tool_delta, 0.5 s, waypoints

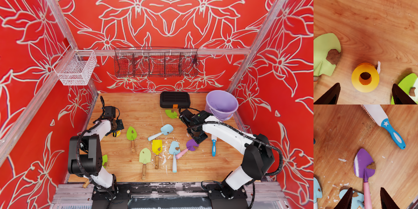R 234 759 385, 24 96 17, 52 2 -85, 44. L -286 821 486, -16 90 40, 93 0 36, 78. Camera 894, 0 77 64, 100 0 0

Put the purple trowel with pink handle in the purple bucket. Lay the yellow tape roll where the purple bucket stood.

R372504518501482487500 L498500504500500500501
